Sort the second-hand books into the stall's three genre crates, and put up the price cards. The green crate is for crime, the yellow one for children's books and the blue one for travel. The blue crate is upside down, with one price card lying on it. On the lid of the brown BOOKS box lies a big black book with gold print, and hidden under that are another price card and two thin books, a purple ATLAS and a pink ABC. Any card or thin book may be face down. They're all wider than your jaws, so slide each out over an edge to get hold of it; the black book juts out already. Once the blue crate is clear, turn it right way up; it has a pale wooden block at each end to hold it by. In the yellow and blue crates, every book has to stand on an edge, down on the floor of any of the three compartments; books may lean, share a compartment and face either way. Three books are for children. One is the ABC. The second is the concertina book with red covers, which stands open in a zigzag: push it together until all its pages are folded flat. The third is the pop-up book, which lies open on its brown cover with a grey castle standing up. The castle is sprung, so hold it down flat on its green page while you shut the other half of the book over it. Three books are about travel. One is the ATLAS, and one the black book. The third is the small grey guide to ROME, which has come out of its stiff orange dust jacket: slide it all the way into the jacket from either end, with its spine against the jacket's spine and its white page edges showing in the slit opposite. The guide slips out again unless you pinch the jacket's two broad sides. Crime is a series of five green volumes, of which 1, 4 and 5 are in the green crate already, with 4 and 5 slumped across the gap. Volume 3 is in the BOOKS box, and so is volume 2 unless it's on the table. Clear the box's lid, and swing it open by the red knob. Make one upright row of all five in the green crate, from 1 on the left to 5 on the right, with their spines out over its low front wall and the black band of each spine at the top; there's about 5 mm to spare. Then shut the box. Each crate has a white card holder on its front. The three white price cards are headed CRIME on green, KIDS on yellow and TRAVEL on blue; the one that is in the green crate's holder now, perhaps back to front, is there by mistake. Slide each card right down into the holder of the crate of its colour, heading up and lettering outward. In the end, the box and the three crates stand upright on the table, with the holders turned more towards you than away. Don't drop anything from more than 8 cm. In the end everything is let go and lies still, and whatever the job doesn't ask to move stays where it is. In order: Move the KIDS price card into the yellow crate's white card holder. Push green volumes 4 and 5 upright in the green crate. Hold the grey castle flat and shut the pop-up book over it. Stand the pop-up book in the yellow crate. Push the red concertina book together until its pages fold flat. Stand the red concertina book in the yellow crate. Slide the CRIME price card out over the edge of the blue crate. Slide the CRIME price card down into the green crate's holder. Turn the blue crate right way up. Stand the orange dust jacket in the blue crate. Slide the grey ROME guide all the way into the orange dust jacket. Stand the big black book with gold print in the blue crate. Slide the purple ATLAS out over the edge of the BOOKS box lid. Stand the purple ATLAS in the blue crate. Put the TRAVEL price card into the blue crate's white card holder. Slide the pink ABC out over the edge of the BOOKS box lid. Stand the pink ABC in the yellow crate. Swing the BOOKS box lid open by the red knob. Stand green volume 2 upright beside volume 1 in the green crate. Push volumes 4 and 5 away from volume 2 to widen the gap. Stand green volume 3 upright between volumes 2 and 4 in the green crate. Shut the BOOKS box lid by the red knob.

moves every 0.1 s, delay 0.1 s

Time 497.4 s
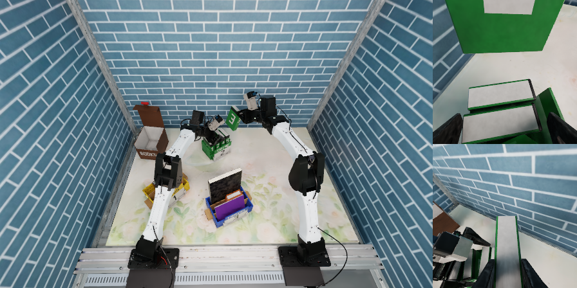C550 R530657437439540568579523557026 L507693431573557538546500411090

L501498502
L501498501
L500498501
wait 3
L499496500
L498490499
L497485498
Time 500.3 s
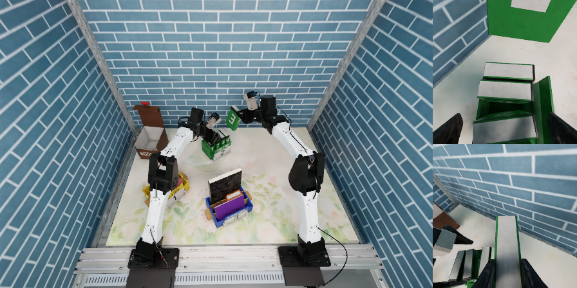C550 R530657437439540568579523557026 L499688426556568547565499424090

L493498492498496504500
L495497493499497503500
L496497492499498503500
L497495493499498502500
L497494494
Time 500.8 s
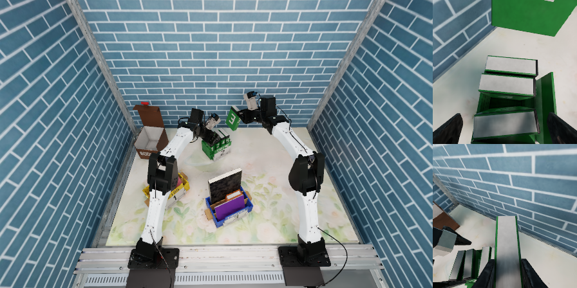C550 R530657437439540568579523557026 L498689425553570547567499426090

L498494495
L498497496
L498501498
L499505499
L499505499
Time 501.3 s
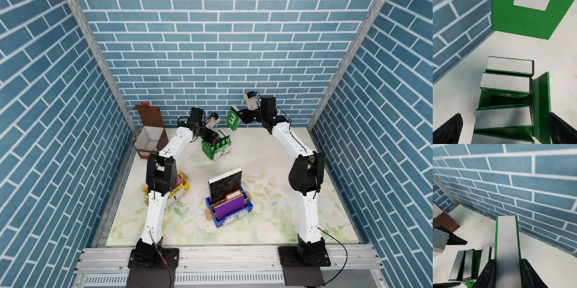C550 R530657437439540568579523557026 L498686424552570549568500427090

L500504500
L500503500
L500502501
L500502501
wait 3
L502506502
L503511504
L504515505
L504518506
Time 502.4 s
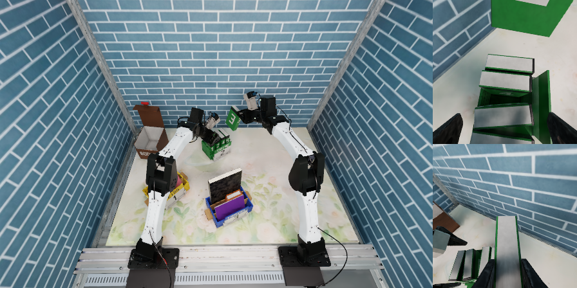C550 R530657437439540568579523557026 L497686423552571548568500427090

L505521506
L505523506
L506525507
L505524506
L505523505
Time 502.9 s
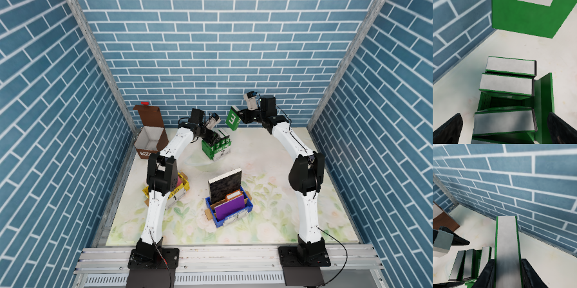C550 R530657437439540568579523557026 L498687424552570549568501427090

L505521506
L504517506
L504517505
L503516504
L503514504
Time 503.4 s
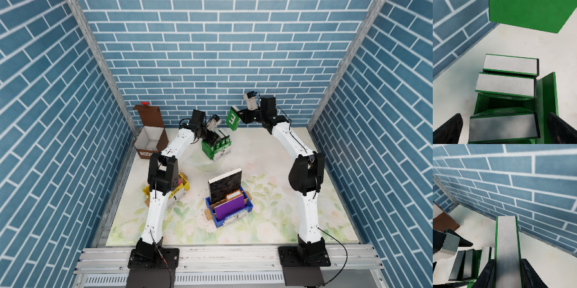C550 R530657437439540568579523557026 L499690425552570548568500427090

L503514504
L502514504
L502513503
L501509502
L501502502
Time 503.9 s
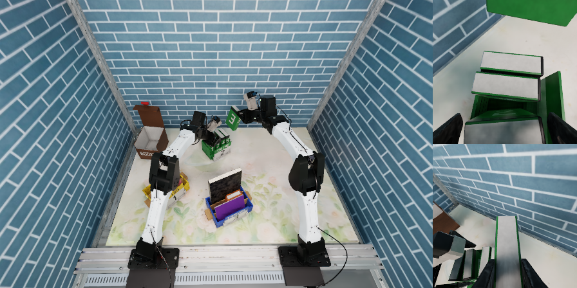C550 R530657437439540568579523557026 L499694426552571548568499427090

L500498501
L500498501
hold
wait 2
L500499500500501500494
L500499500500501500494
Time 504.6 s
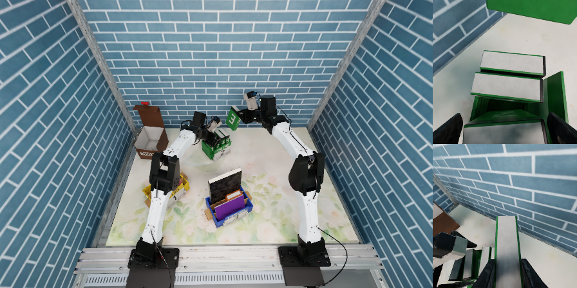C550 R530657437439540568579523557026 L500694426552571548568500427089

L500499500500501500488
L500499500500501500488
L500499500500501500488
L500499499500501500488
L500499499500501500494
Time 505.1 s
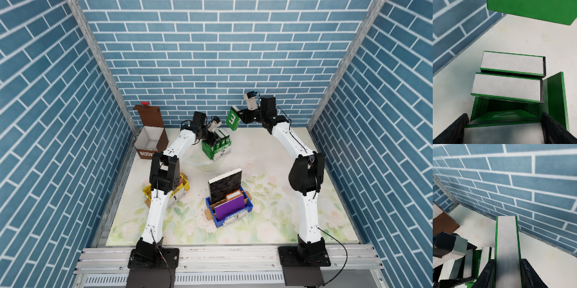C550 R530657437439540568579523557026 L500694426552571548568500427077

L500499499500500500494
L500499499500500500494
L500499499500501500504
hold
hold
L501495499
